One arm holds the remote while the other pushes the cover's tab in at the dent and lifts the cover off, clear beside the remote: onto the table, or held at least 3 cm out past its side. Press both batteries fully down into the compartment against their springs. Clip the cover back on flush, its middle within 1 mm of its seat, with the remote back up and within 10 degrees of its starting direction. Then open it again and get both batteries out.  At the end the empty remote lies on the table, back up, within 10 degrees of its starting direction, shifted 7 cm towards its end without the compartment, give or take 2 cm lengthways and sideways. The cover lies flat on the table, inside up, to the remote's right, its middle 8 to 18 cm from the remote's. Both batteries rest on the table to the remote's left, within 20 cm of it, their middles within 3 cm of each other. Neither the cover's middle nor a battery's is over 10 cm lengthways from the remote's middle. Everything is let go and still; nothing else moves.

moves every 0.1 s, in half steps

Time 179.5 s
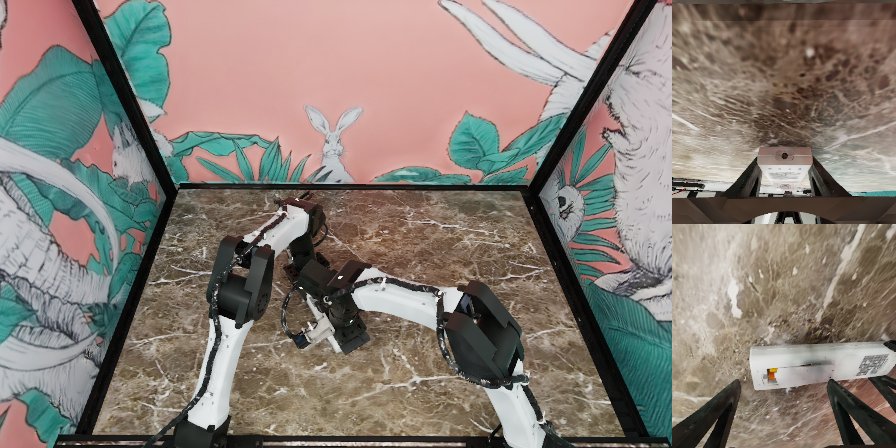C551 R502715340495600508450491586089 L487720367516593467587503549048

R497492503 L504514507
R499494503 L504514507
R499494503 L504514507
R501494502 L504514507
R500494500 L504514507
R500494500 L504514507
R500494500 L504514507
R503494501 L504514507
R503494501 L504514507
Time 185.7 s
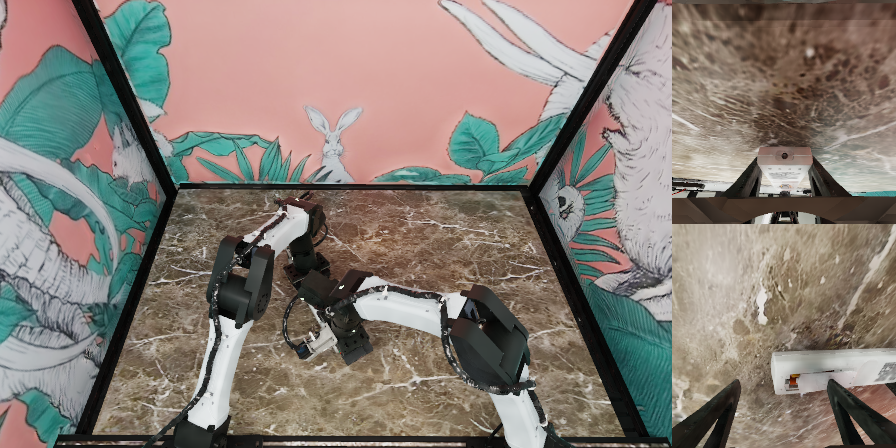C551 R503716335496600506450493586089 L487720367516593467587503549048

R484504529 L504514507
R490508525 L504514507
R493512523504502501500 L504514507
R496516520 L504514507
R498520518502502499500 L504514507
R498520518 L504514507
R498518518 L504514507
R501520515 L504514507
R502518512 L504514507
R504520507 L504514507
R506518504 L504514507
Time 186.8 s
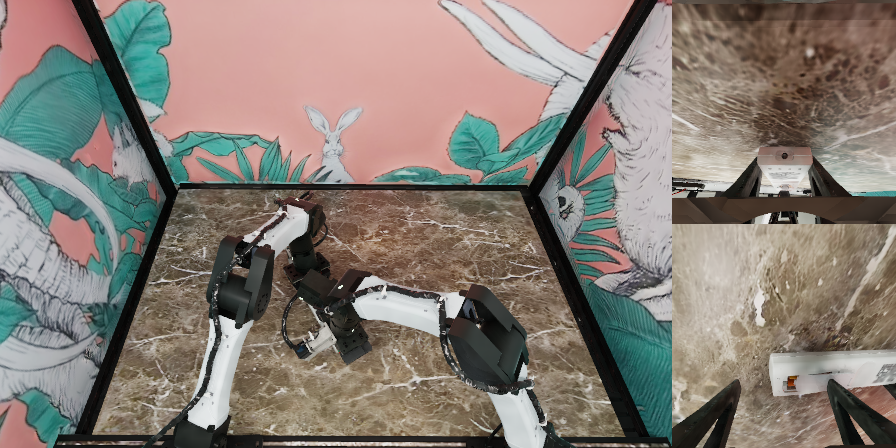C551 R502716335496600507449492586089 L487720367516593467587503549048

R509518501 L504514507
R510518499 L504514507
R509518497 L504514507
R511516494 L504514507
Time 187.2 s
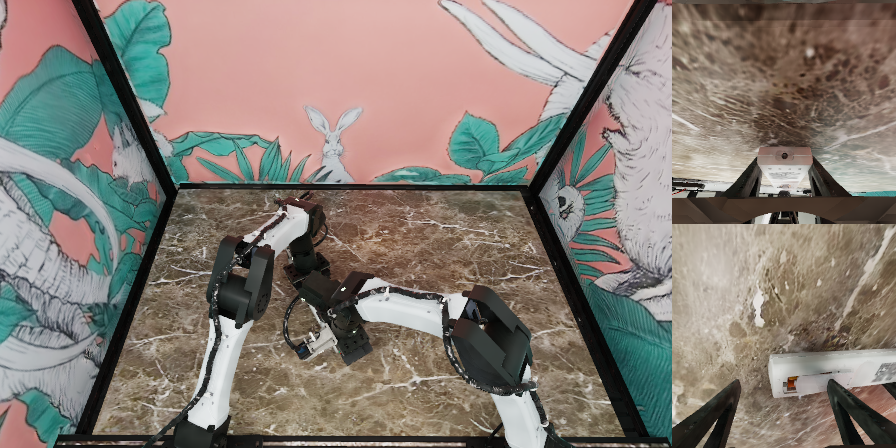C551 R502716335494600508450490586089 L487720367516593467587503549048

R512516492 L504514507
R514516491498502494500 L504514507
R514516491497502492500 L504514507
R514516491497502492500 L504514507
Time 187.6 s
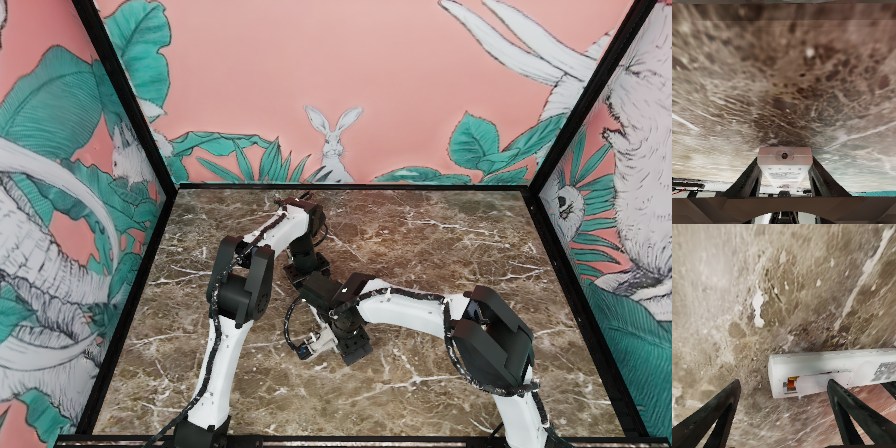C551 R502717335493599509450489586089 L487720367516593467587503549048

R514514491497502492500 L504514507
R514514491497502492500 L504514507
R514514491497502492500 L504514507
R514514491496502493500 L504514507
R514514491496502493500 L504514507
R514514491496502493500 L504514507
R514514491496502493500 L504514507
R514514491496502493500 L504514507
R514514491496502493500 L504514507
R514514491496502493500 L504514507
R514514491496502493500 L504514507
R509506495498502494500 L504514507
R504500499499502498500 L504514507
R504494499 L504514507
R504488499 L504514507
R503484501 L504514507
R501480504 L504514507
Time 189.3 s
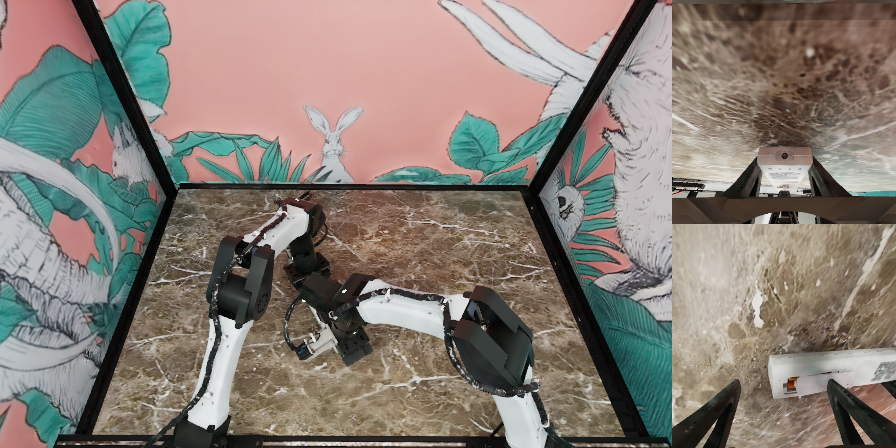C551 R502716335494599509450489586089 L487720367516593466587503549048

R496480514499500496500 L504514507
R490478525497502497500 L504514507
R478480539497502499500 L504514507
R474482547498502501500 L504514507
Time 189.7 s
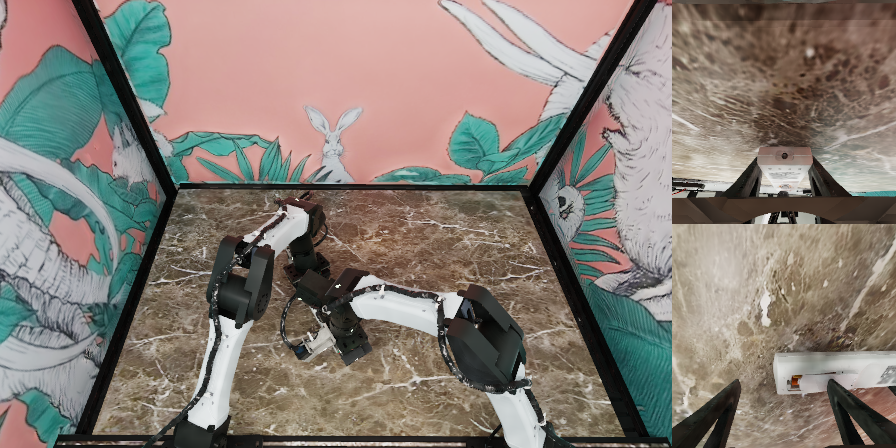C551 R502716334498600504450496586089 L487720367516593466587503549048

R478486546499500503500 L504514507
R483488544500500500500 L503514508
R485490541500500500500 L504514507
R486492539 L504514507
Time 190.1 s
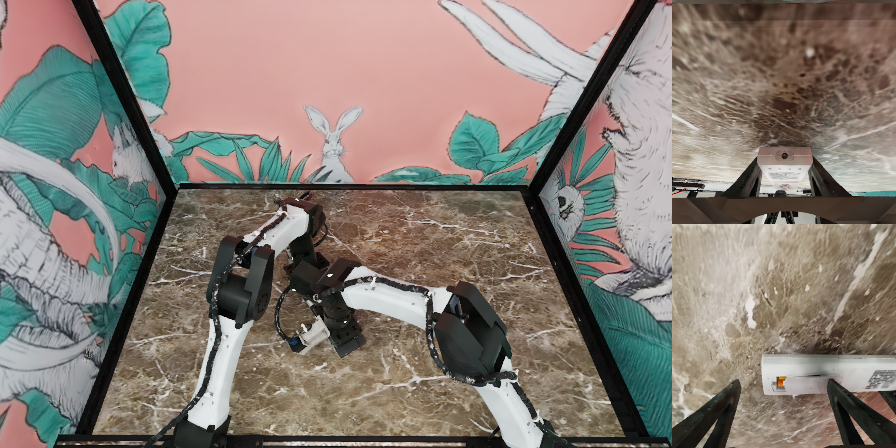C551 R500715337500600500449500586089 L487720367516593466587503549048

R488496534 L504514507
R490498533506500504500 L504514507
R490502533506502504500 L504514507
R490504533506502504500 L504514507
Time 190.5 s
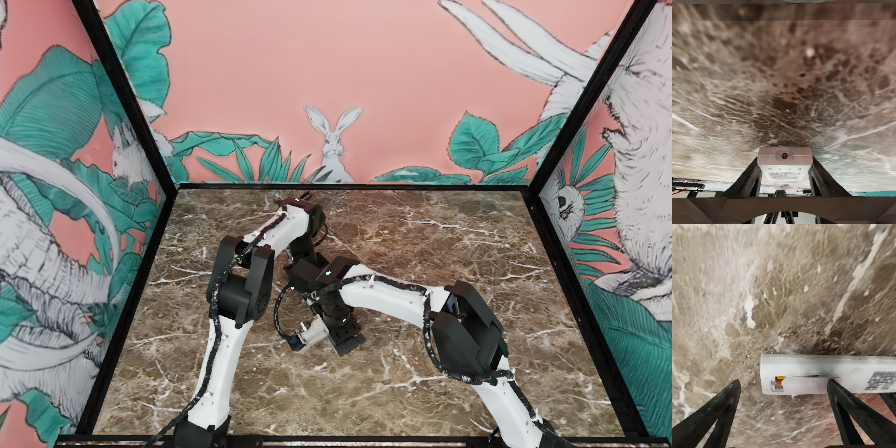C551 R500715337501600499449501586089 L487720367516593466587503549048

R490508533508502506500 L504514507
R490510533508502506500 L504514507
R490510533508502506500 L504514507
R492510532508502504500 L504514507
R493510530508502504500 L504514507
R493510530508502504500 L504514507
R493508530508502504500 L504514507
R493508530508502504500 L504514507
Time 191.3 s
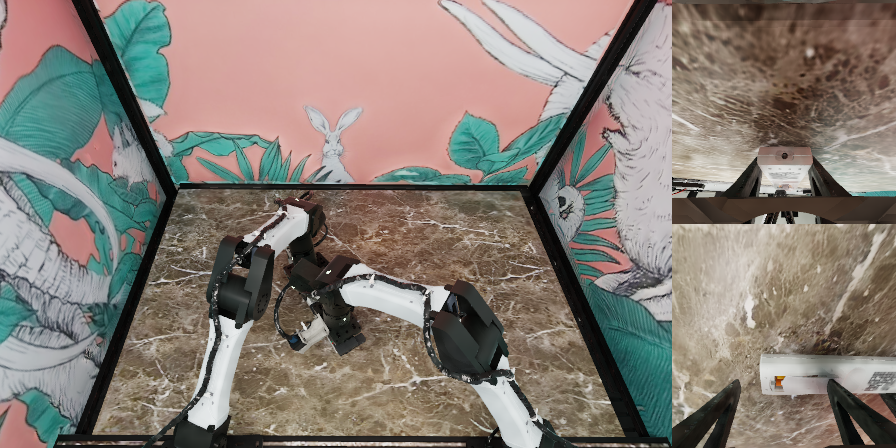C551 R500715337500600498449502586089 L487720367516593467587503549048

R493508528508502504500 L504514507
R493508528507502502500 L504514507
R493508528509502501500 L504514507
R493508528509502501500 L504514507
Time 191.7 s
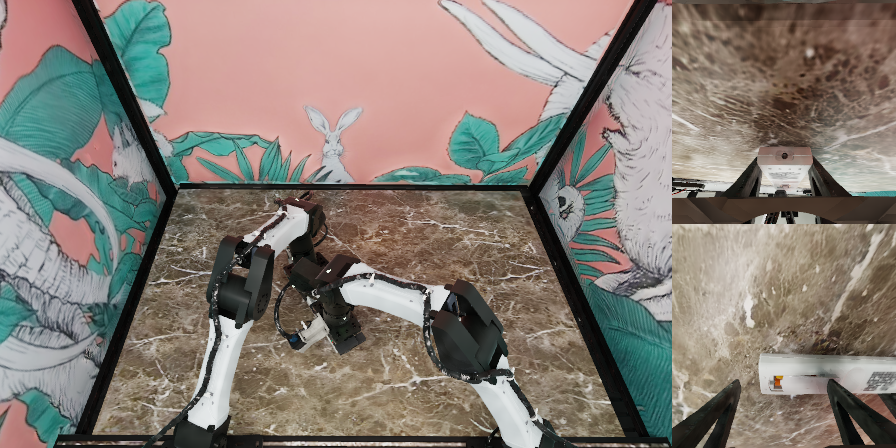C551 R500715338500600498449502586089 L487720367516593467587503549048

R492508526509502501500 L504514507
R492508526509502501500 L504514507
R494508525509502501500 L504514507
R494508525509502501500 L504514507
R493508523509502501500 L504514507
R493508523507502502500 L504514507
R493508523507502502500 L504514507
R493508523509502501500 L504514507
R494508525509502501500 L504514507
R494508525509502501500 L504514507
R498504511510502503500 L504514507
R502500499510502503500 L504514507
R502500499510502503500 L504514507
R502490499509502501500 L504514507
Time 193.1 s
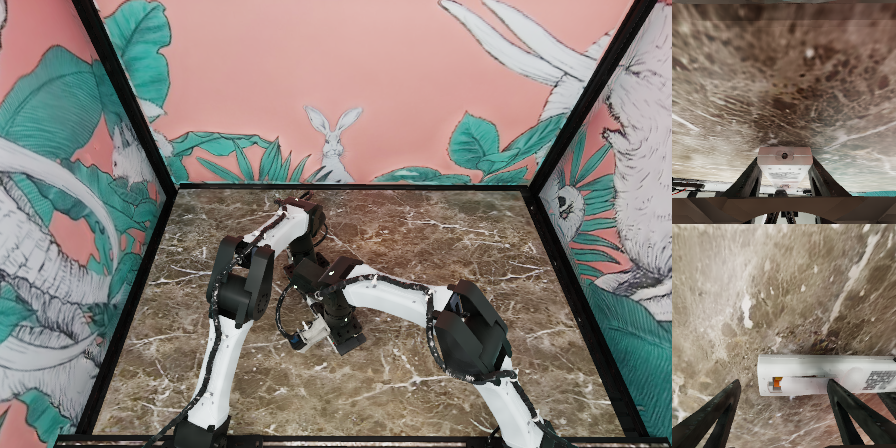C551 R500715338498600499449499586089 L487720367516593467587503549048

R507482502506504498500 L504514507
R508476504506504498500 L504514507
R508472506506504498500 L504514507
R504474511506504498500 L504514507
R500474517506502500500 L504514507
R497474516506502500500 L504514507
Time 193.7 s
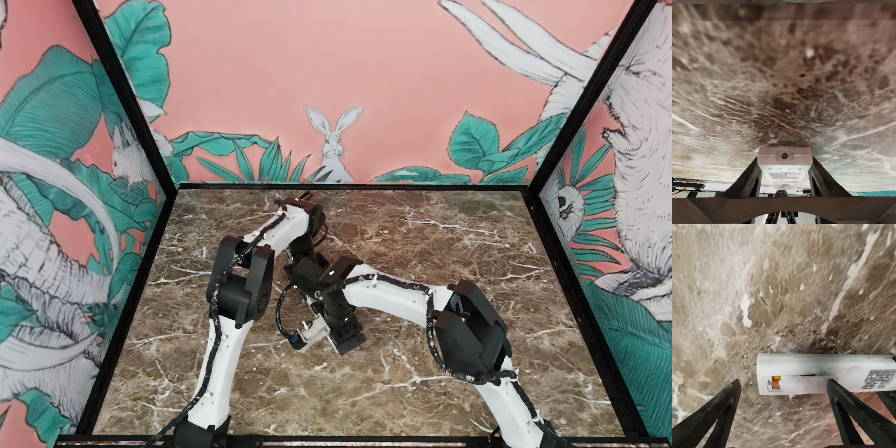C551 R500715338498600500449499586089 L487720367516593467587503549048

R496478518506502500500 L504514507
R493480517506502500500 L504514507
R494482513506502500500 L504514507
R497484510 L504514507
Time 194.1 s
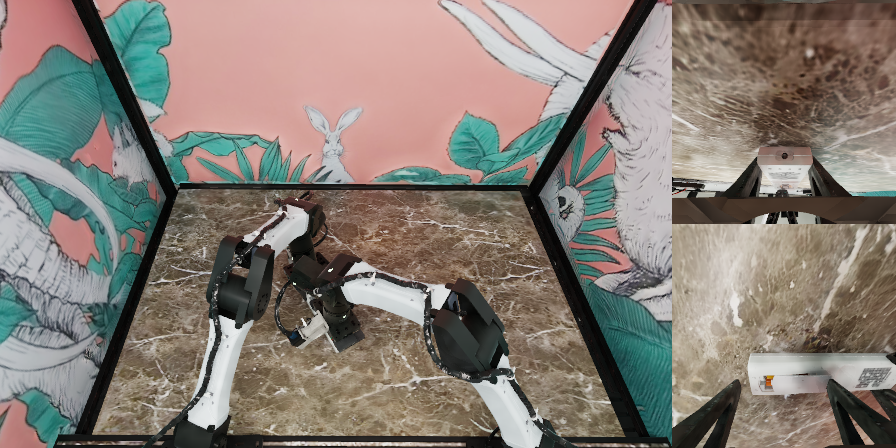C551 R499716340498600501449498586089 L487720367516593467587503549048

R498484507 L504514507
R498484507 L504514507
R498484507 L504514507
R498484507 L504514507
R498484507 L504514507
R498484507 L504514507
R498484505 L504514507
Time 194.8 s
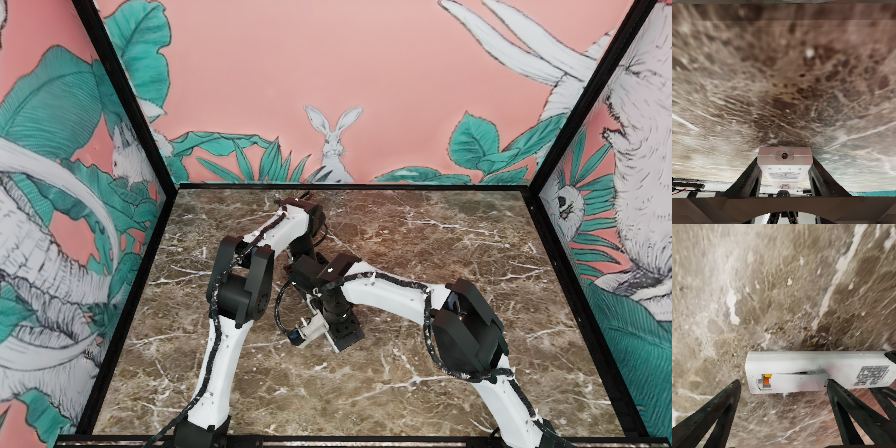C551 R499715341499600502450497586089 L487720367516593467587503549048

R499486503 L504514507
R498488501 L504514507
R499490498 L504514507
R497492499 L504514507
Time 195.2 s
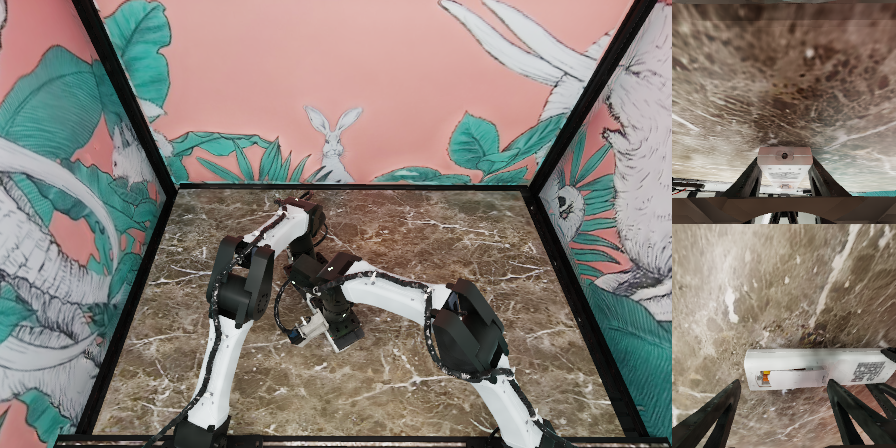C551 R499715341499600503450497587089 L487720367516593467587503549048

R497492499 L504514507
R498492501 L504514507
R498494501 L504514507
R498494501 L504514507
R498494501 L504514507
R498494501 L504514507
R497494499 L504514507
R497494499 L504514507
R498494501 L504514507
R498494501 L504514507
R498494501 L504514507
R496496501 L504514507
R497496503 L504514507
R496498506 L504514507
R496500506 L504514507
R497504503 L504514507
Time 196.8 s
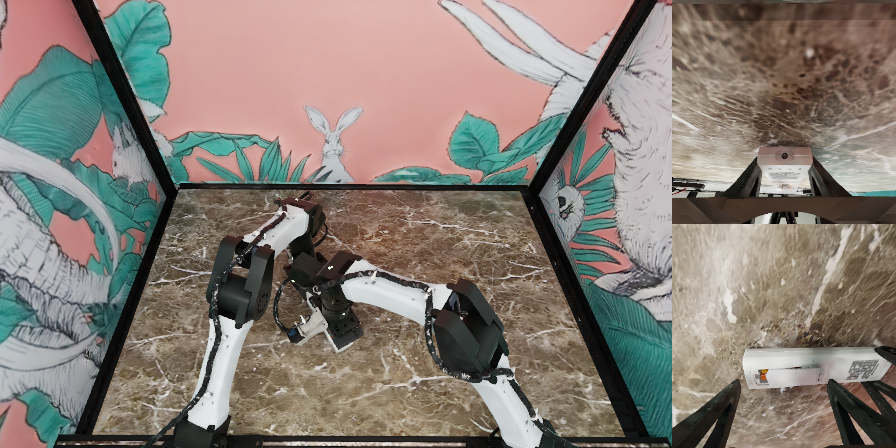C551 R499714342498600503450496587089 L487720367516593467587503549048

R498508501 L504514507
R498510501 L504514507
R499510498 L504514507
R499510498 L504514507
R499510498 L504514507
R501510497 L504514507
R501510497 L504514507
R501510497 L504514507
R501510497 L504514507
R501508497 L504514507
R501508497 L504514507
R502508499 L504514507
R502508499 L504514507
R502508499 L504514507
R502510499 L504514507
R502514499 L504514507
R503516501 L504514507
R504518501 L504514507
R506518498 L504514507
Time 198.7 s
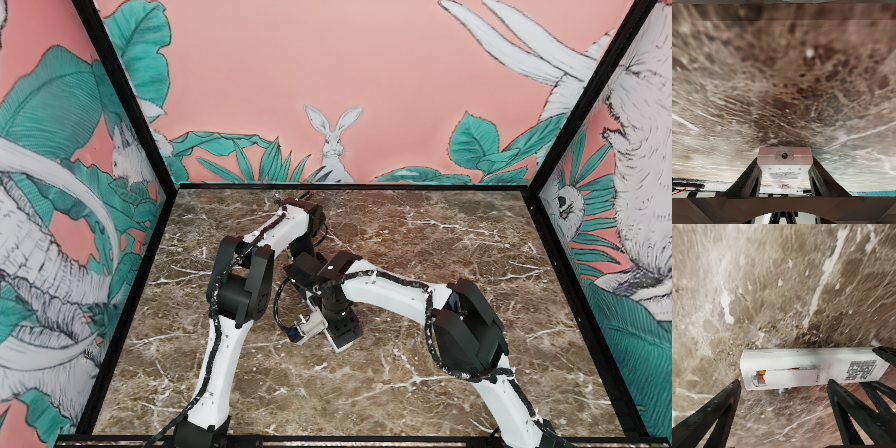C551 R498714342497600503450496587089 L487720367516593467587503549048

R506518498 L504514507
R503516497 L504514507
R503516497 L504514507
R503516497 L504514507
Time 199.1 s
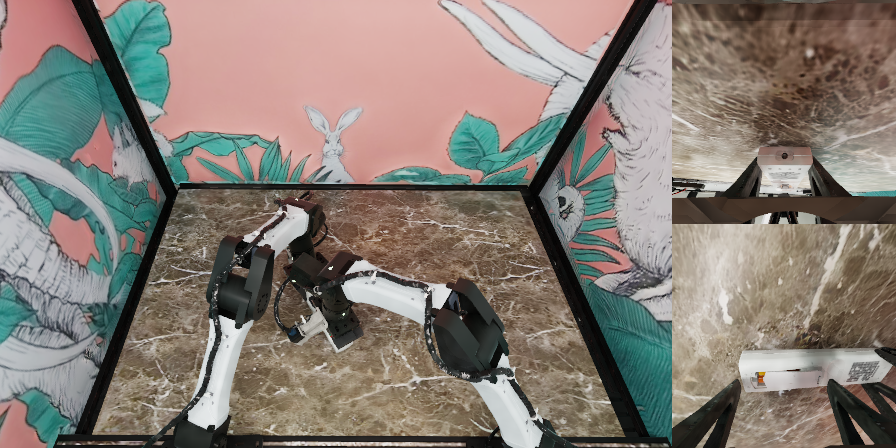C551 R498715342497600503450496587089 L487720367516593467587503549048

R503514497 L504514507
R503512497 L504514507
R503512497 L504514507
R504512499 L504514507
R504510499 L504514507
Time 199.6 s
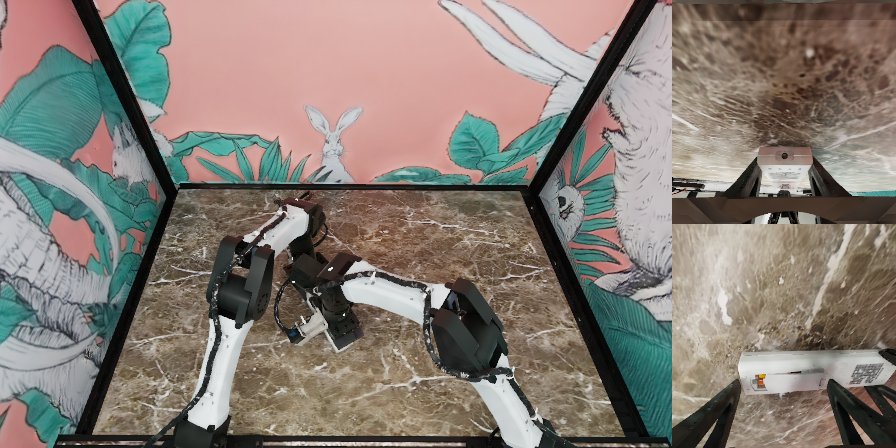C551 R499716342498600503450496587089 L487720367516593467587503549048

R504508499 L504514507
R501504497 L504514507
L504514507
L504514507
L504514507
L504514507
L504514507
R502500499 L504514507
R503500497 L504514507
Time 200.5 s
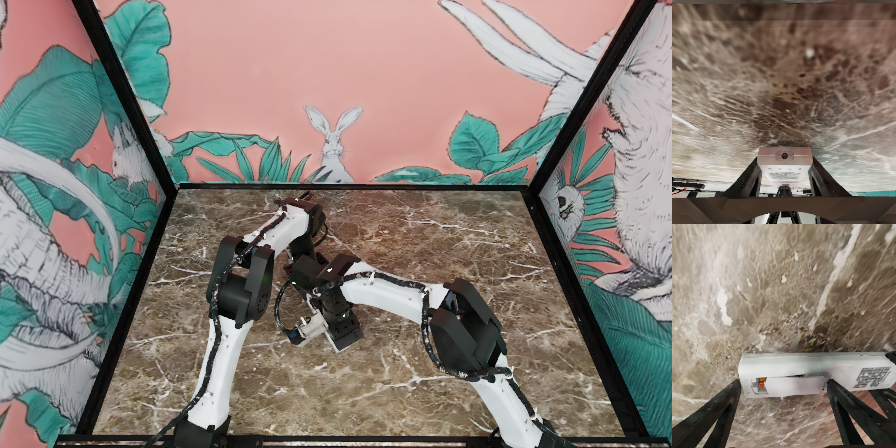C551 R499717342499600503450497587089 L487720367516593467587503549048

R502498495501500502495 L504514507
R504496494501500502495 L504514507
R506496492501500502495 L504514507
R507496491500500500495 L504514507
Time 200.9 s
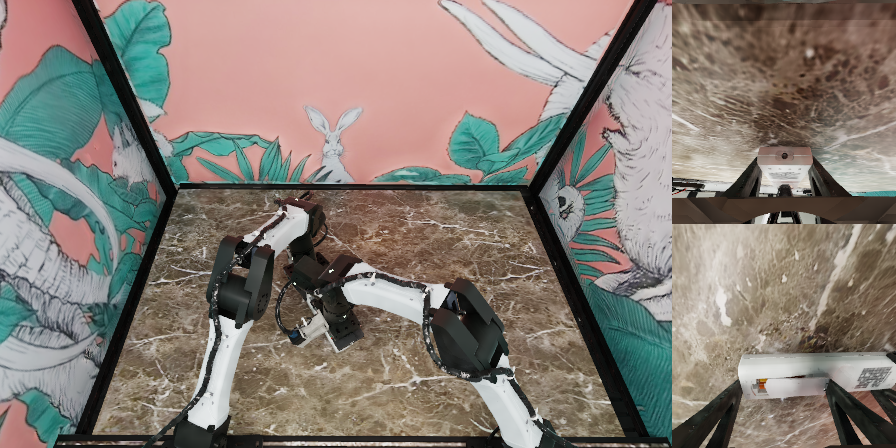C551 R499717342497600503450496587085 L487720367516593467587503549048

R507496491500500500495 L504514507
R507496491500500500495 L504514507
R507496491499500498509 L504514507
R507496491 L504514507
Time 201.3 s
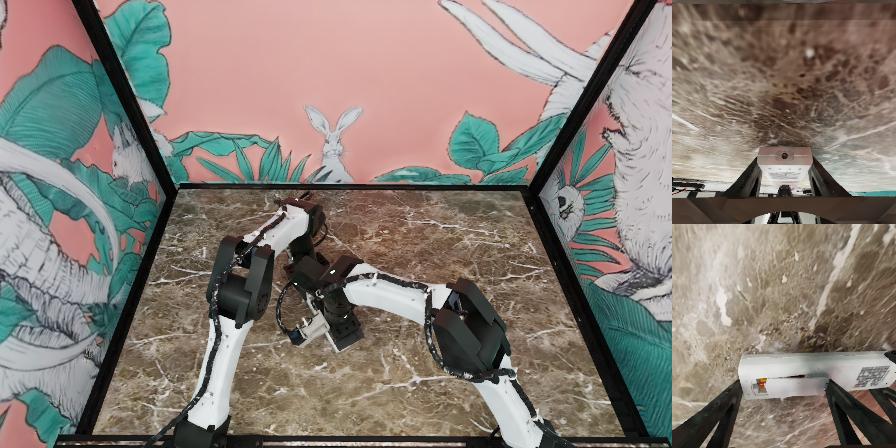C551 R499717342497600504450495587085 L487720367516593467587503549048

R507496491 L504514507
R507496491 L504514507
R507496491 L504514507
R507496491 L504514507
R507496491 L504514507
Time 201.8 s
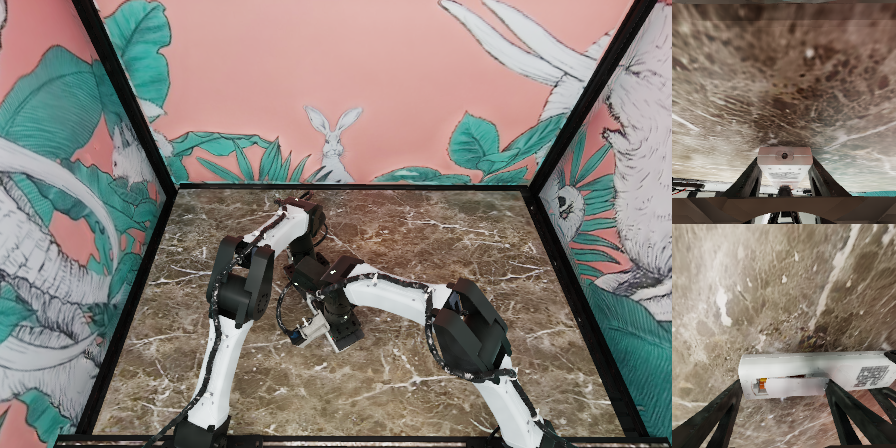C551 R499717342496600504450495587085 L487720367516593467587503549048

R508498493 L504514507
R508498493 L504514507
R508498493 L504514507
R498494501 L504514507
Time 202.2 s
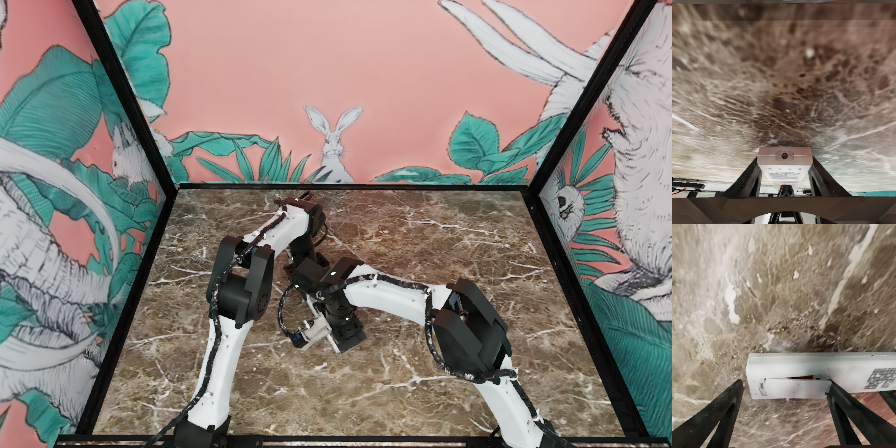C551 R501717340498600502450497586085 L487720367516593467587503549048

R495492504 L504514507
R495492504 L504514507
R495492504 L504514507
R495492504 L504514507
R495494504 L504514507
R495494504 L504514507
R495494504 L504514507
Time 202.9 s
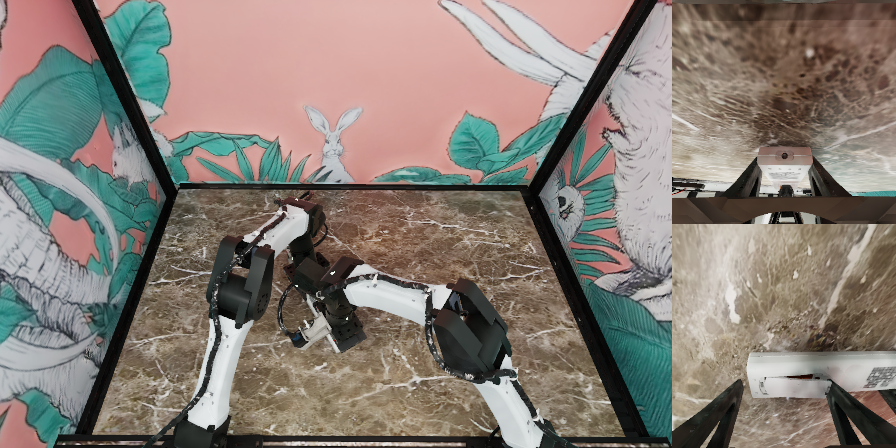C551 R501717340499600502450497587084 L487720367516593467587503549048

R497496503 L504514507
R497498503 L504514507
R495498504 L504514507
R495498504 L504514507
R495498504503500503514 L504514507
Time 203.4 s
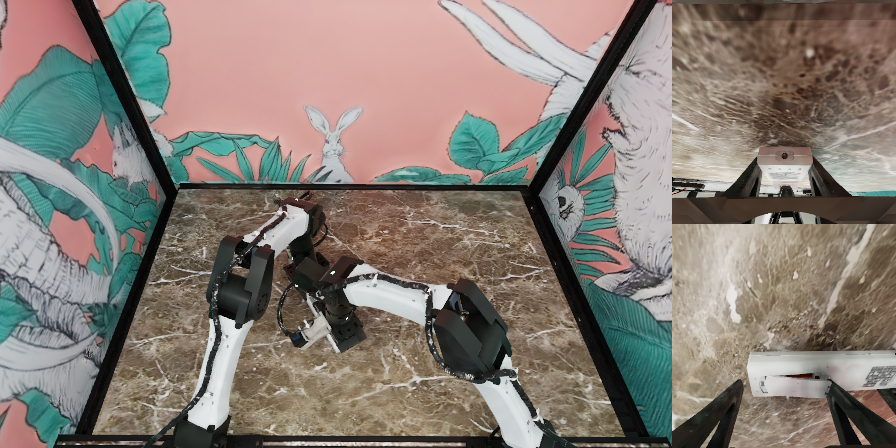C551 R501717340499600502450497587086 L487720367516593467587503549048

R496498506 L504514507
R494498506 L504514507
R493498511 L504514507
R493498511 L504514507
R492498513 L504514507
R490498514 L504514507
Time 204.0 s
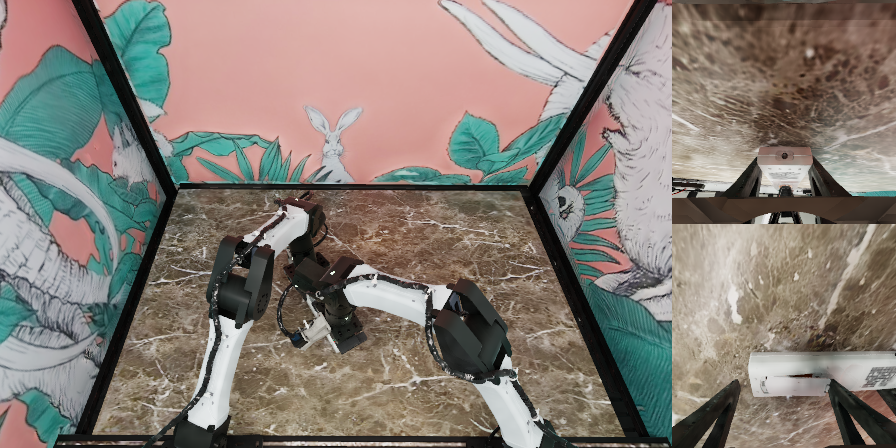C551 R500717340499600502450497586090 L487720367516593467587503549048

R490498514 L504514507
R494498513 L504514507
R499498509 L504514507
R501494508 L504514507
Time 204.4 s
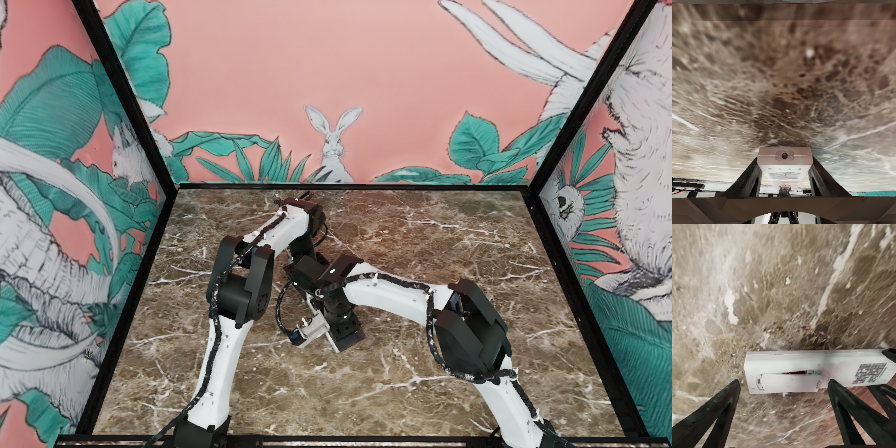C551 R499715341497600503450496586090 L487720367516593467587503549048

R501492508 L504514507
R500488506 L504514507
R500486506 L504514507
R502490506 L504514507
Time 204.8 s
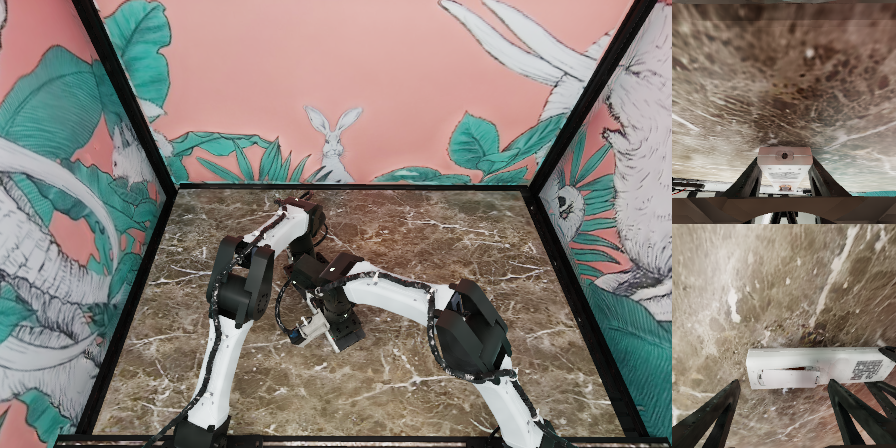C551 R499714341498600503450496586090 L487720367516593467587503549048

R500492506 L504514507
R500494506 L504514507
R498494507 L504514507
R498496507 L504514507
R498496507 L504514507
R498496507 L504514507
R498496507 L504514507
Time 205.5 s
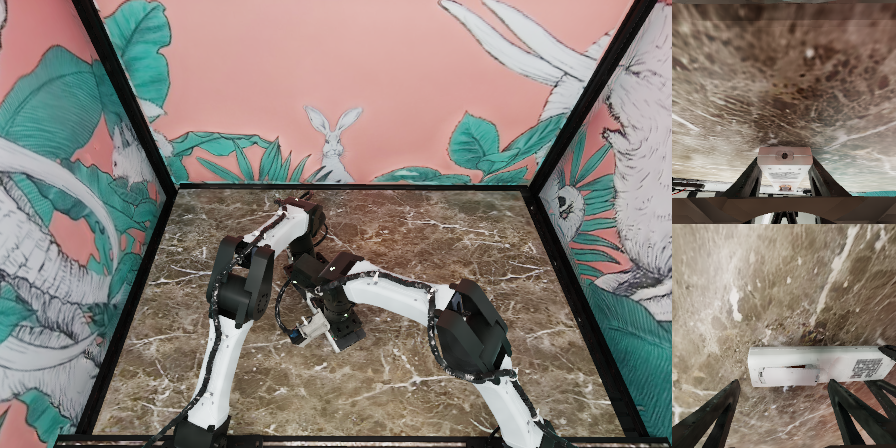C551 R499713341498600503450496586090 L487720367516593467587503549048

R498496507 L504514507
R499498504 L504514507
L504514507
L504514507
L504514507
R504506499505500502500 L504514507
